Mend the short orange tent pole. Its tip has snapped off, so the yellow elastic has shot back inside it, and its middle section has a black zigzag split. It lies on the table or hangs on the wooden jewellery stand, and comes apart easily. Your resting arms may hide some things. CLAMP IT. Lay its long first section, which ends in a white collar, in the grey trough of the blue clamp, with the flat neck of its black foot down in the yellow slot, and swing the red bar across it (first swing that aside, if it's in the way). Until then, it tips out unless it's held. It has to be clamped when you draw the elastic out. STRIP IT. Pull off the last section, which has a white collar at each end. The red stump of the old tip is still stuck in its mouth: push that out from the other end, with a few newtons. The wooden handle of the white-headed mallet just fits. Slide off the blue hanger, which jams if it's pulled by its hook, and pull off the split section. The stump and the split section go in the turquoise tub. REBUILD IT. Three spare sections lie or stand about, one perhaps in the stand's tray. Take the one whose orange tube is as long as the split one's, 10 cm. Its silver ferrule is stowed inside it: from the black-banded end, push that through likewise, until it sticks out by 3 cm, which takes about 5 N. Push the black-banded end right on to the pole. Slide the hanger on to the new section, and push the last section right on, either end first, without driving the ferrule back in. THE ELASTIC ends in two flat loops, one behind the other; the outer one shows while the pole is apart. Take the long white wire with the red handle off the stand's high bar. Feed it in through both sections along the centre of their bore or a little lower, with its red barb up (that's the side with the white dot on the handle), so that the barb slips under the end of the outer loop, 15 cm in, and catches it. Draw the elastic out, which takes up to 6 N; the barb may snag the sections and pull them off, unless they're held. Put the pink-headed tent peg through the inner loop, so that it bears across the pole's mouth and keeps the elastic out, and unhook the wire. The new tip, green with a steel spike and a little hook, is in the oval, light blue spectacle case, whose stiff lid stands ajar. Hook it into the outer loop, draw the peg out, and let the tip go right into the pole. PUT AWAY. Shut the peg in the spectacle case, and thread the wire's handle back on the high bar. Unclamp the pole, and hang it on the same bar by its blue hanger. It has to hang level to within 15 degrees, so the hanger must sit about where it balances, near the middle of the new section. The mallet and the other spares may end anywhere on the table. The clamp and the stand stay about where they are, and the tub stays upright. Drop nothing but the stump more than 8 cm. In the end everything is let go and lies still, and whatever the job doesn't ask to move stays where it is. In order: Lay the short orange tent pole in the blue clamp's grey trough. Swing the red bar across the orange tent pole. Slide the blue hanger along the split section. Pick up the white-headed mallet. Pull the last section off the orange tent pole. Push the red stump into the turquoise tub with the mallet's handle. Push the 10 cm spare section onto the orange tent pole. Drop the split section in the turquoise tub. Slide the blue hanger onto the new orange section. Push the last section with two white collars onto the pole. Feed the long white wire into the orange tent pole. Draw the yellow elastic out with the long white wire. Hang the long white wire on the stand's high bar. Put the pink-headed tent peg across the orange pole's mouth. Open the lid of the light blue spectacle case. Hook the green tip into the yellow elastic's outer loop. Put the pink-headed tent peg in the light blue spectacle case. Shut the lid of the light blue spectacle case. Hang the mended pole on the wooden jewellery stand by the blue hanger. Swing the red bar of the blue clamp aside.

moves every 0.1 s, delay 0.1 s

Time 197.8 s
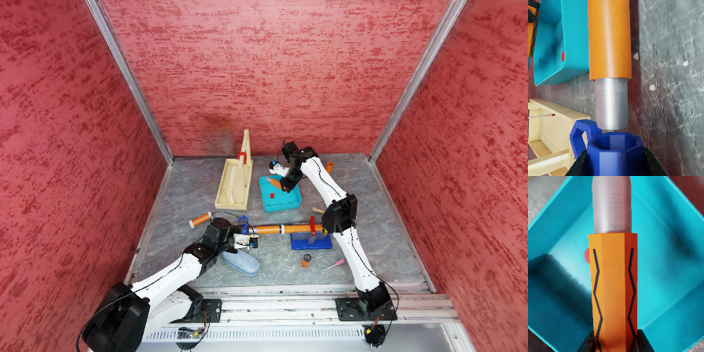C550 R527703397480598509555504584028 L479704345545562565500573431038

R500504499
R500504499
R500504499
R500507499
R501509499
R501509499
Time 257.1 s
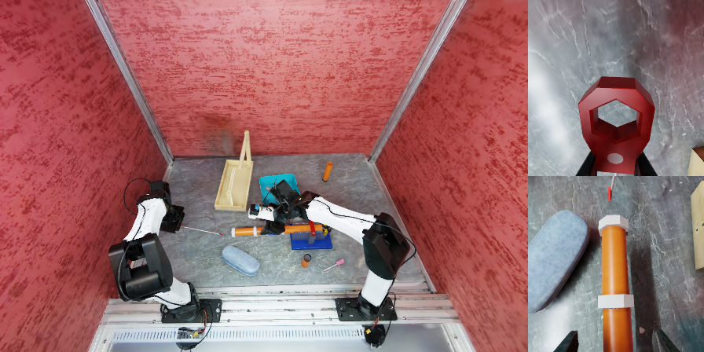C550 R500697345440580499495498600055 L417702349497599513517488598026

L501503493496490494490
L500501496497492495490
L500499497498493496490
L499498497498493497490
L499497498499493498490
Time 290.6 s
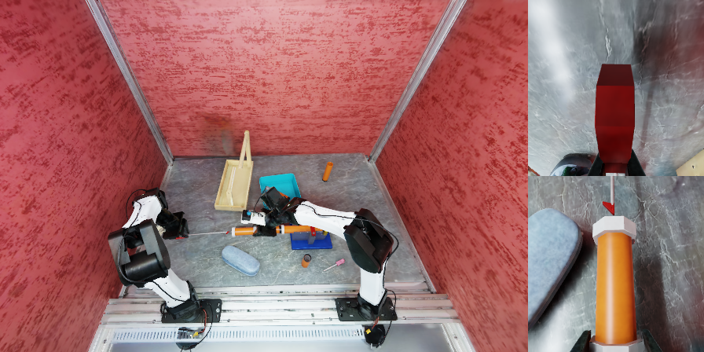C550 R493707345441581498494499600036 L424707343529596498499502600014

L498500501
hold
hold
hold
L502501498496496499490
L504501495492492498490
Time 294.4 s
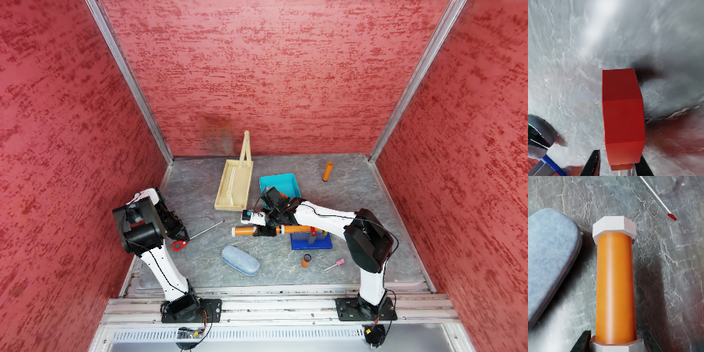C550 R493707345441581498494499600036 L421716344549583473451551570022

L490479499512502508526
L492482496517502512514
L491488496521502515500
L490493499523502517500
L486495503524502518500
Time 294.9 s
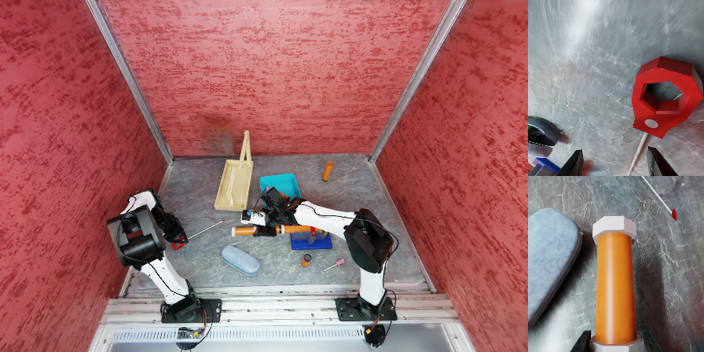C550 R493707345441581498494498600036 L421710340541590487446535576048

L484496507525501519500
L483496508526501519500
L484496510520501516500
L484495513514501512500
L485496514509502509500
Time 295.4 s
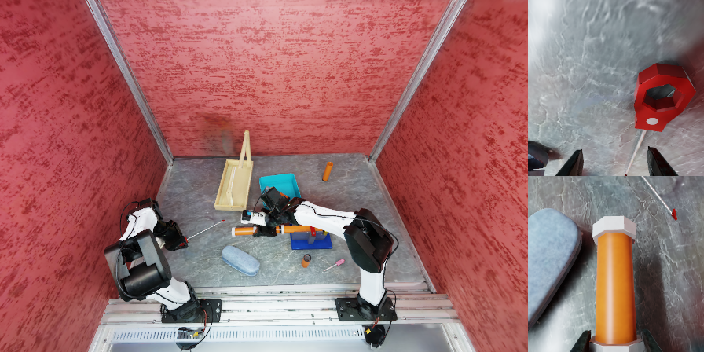C550 R493707345441581498494498600036 L421709338527596508442509581048

L488498510506502507500
L490497507504501506500
L491497506504501505500
L493497505503501504500
L495497504503501503500
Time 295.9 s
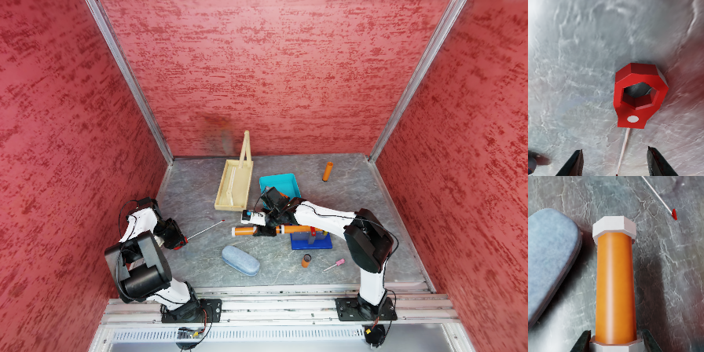C550 R493707345441581498494498600036 L418710340523597511442505581048

L497497502502501502500
L498497501
hold
hold
hold
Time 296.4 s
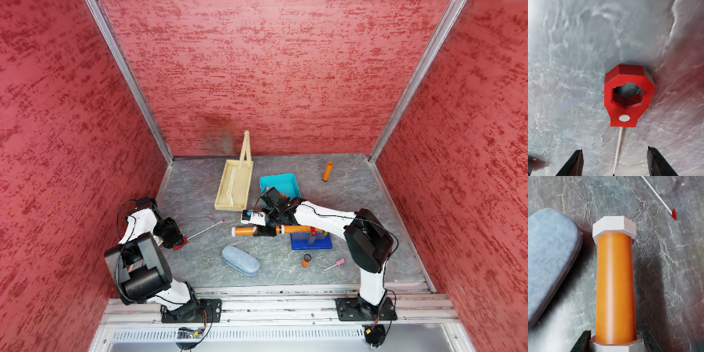C550 R493707345441581498494498600036 L418709341521597513443502582048

hold
L500508508501504502500
L499514514502507504500
L498516514502507504500
L501521511500506502500
L503522507499505501500
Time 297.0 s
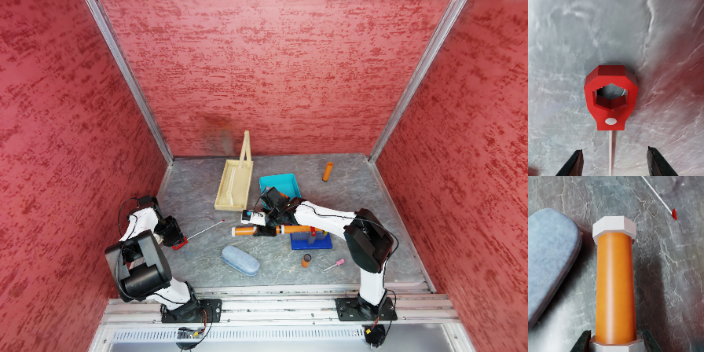C550 R493707345441581498494498600036 L416711344518597515446497584048

L505519504498504500500
L505518502498503500500
L505517502
L505516500
L506516498497501498500
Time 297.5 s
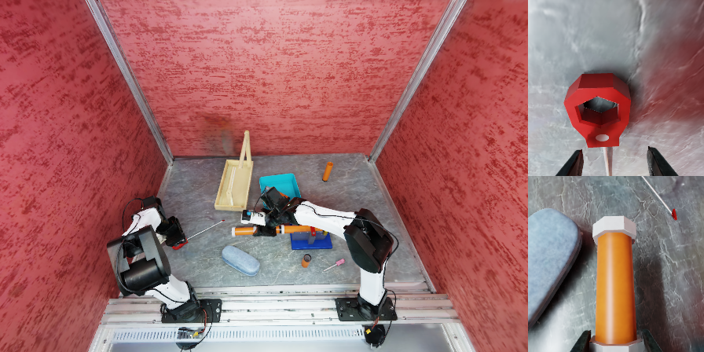C550 R493707345441581498494498600036 L417716345518597514449497586048

L507515497496501498500
L508515495495501498500
L509515494495501498500
L507513495496501498500
L505511496496500498500
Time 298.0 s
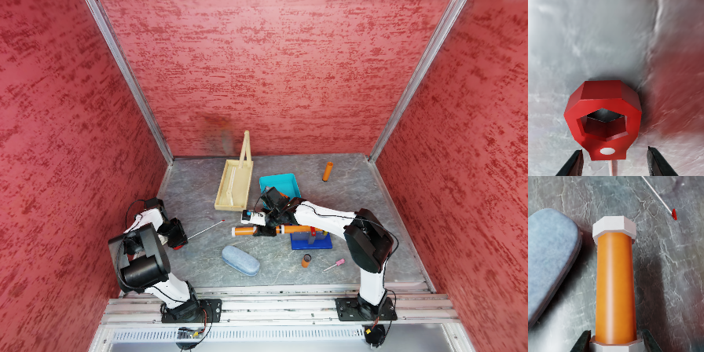C550 R493707345441581498494498600036 L418718344519597512450499586048

L504509497497500498500
L504508497497500499500
L504507497
L504508497
L504507497
L503505498
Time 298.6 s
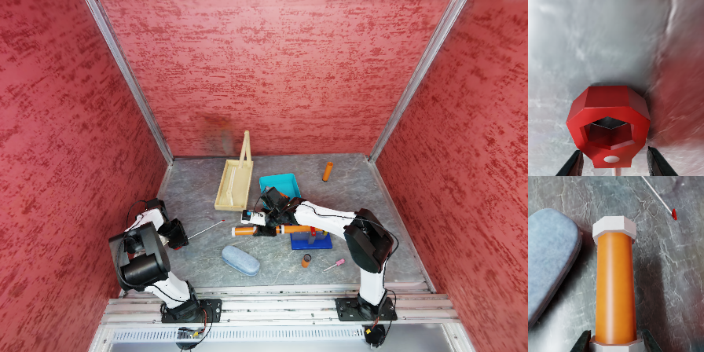C550 R493707345441581498494498600036 L419720344520597510450501587048

L502502500
hold
hold
hold
hold
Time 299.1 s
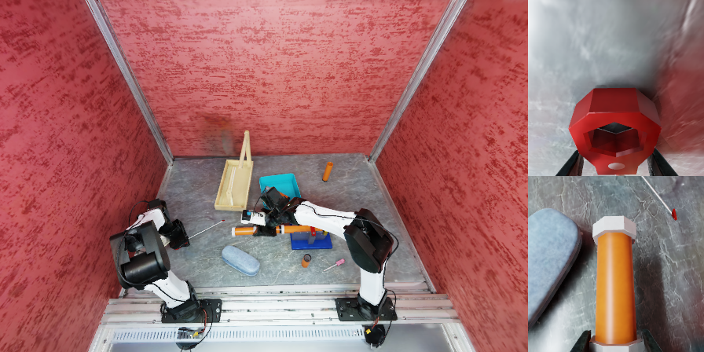C550 R493707345441581498494498600036 L419720344520598510450502586048

L500500500500500499460
L500500500500500500460
L500500500500500500472
L500500500500500500473
L500500500500500500473
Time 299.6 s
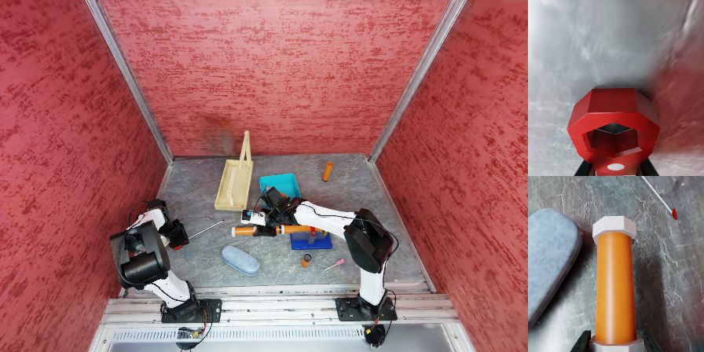C550 R493707345441581498494498600036 L419721344520598510450502586028

L500500500500500500473
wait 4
L499489495499503499490
L498479489497506498490
L497473491499511498490
L495468498503514500490
L496473501506516501490
L498477502506516501490
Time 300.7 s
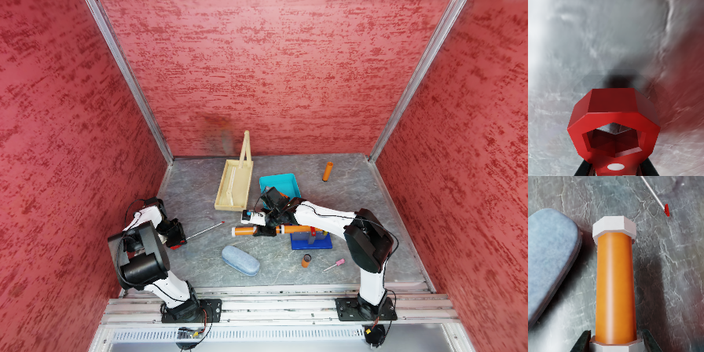C550 R493707345441581498494498600036 L419715342521598506459503591028

L498481502506516501490
L497482503507516501490
L497481504508518502490
L497478504509521502490
L498476506510523502490
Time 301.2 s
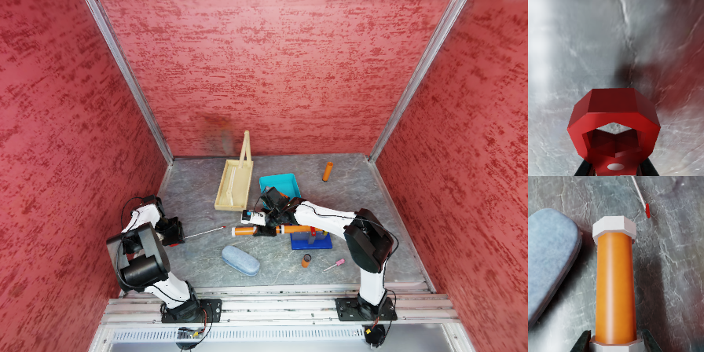C550 R493707345441581498494498600036 L418713342521598505478500598028

L497475507511524502490
L499476508511520501490
L500477508510516501490
L504481507508510501490
L506484506507506501490
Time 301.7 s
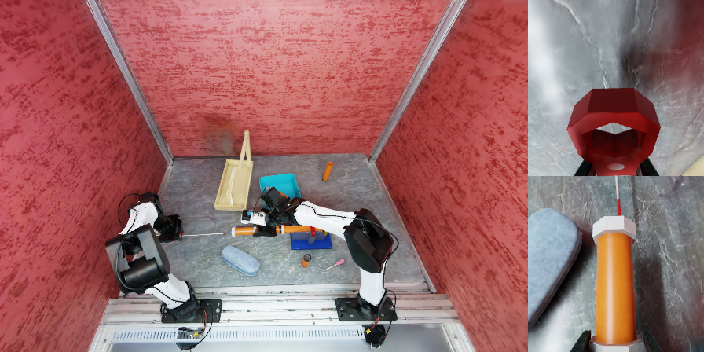C550 R493707345441581498494498600036 L418709343521598508499492600028

L509486505505502500490
L508488505505502500490
L506489504504501499490
L503490503504500499490
L503490503504500499490
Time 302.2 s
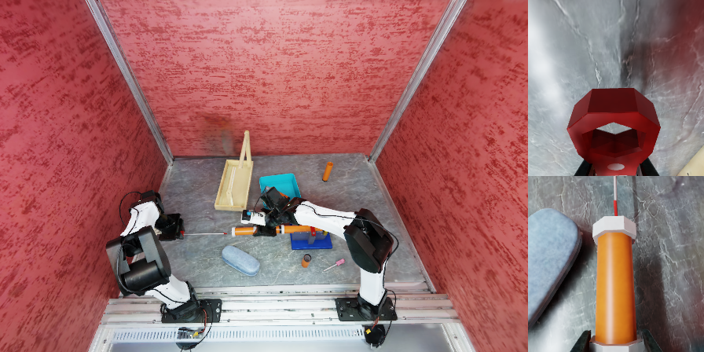C550 R493707345441581498494498600036 L419708344520598509501491600028

L503490503504500499490
L502490503504500499490
L502491502503500500490
L501494501
L501497501
hold
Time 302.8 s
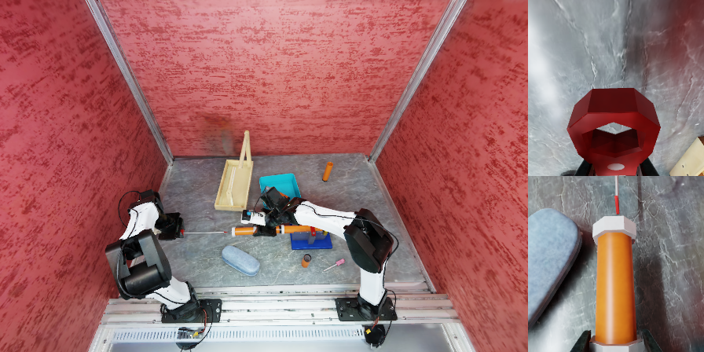C550 R493707345441581498494498600036 L420706344521597511501488599028

hold
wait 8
L502498499
L504497498498501500490
L507496497
L508496497498501500490
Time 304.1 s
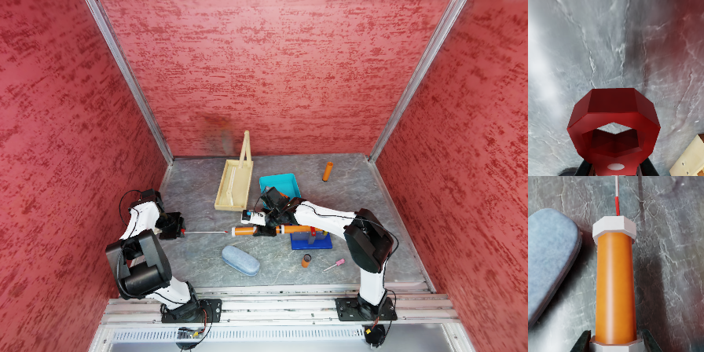C550 R493707345441581498494498600036 L421705344521597511502488599028

L506497496
L503498496
L500499497
L499499497
L499499498
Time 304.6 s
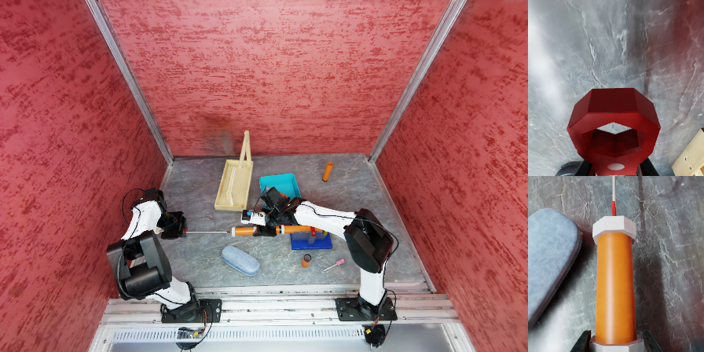C550 R493707345441581498494498600036 L423704344522597510503490599028

L499499498
hold
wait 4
L503501498498500500490
L505501497497499500490
L508501497496499500490
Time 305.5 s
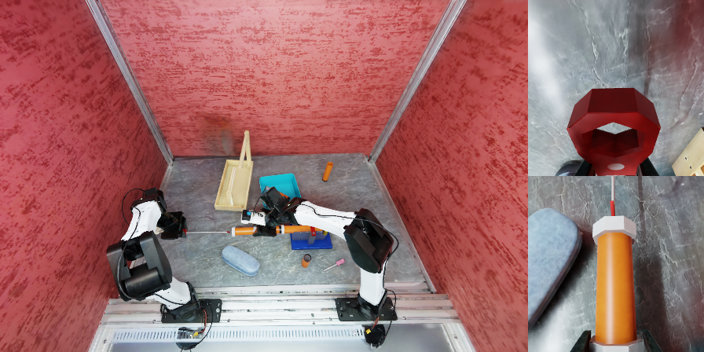C550 R493707345441581498494498600036 L424704343522597509502490600028

L508501498496499500490
L508501498497499500490
L507501499
L508501499498499500490
L509501499497499500490
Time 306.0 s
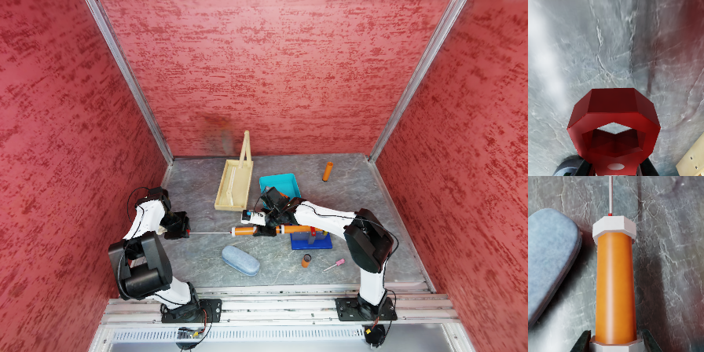C550 R493707345441581498494498600036 L427704343522597506502493600028

L509501498497499500490
L507501498
L507501499
L508501499498499499490
L508501498
